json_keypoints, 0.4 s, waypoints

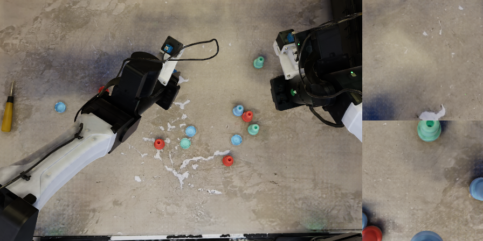R 358 -221 104, 29 6 -96, 23 -97 0, 16. L 413 23 77, 60 -45 -66, -59 -80 0, 25. Camera 155 11 752, 21 -1 -98, -2 -100 1
{"right": {"points": [323.6, -228.8, 218.8, 353.8, -203.4, 104.1, 362.3, -238.8, 104.2]}, "left": {"points": [340.9, 77.1, 156.5, 400.2, 5.3, 77.5, 426.7, 41.3, 77.4]}}

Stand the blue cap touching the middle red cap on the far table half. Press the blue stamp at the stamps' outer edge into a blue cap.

{"right": {"points": [313.6, -232.0, 210.2, 343.1, -213.3, 94.9, 348.6, -234.4, 94.9]}, "left": {"points": [365.6, 32.0, 154.0, 424.6, -35.3, 72.3, 445.7, -8.0, 72.3]}}
